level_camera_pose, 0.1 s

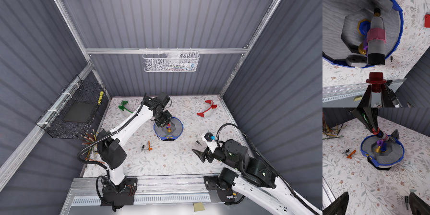R 202 582 220, -62 49 61, 70 1 71, 89. L 43 594 354, 44 89 6, 79 -42 44, 12. Camera 792, -1 77 64, 100 1 0
R550646305438549561570501571089 L511648338544589506579458544012

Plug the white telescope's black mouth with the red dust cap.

R550645305438549561570501571090 L511650339544590505580458542000
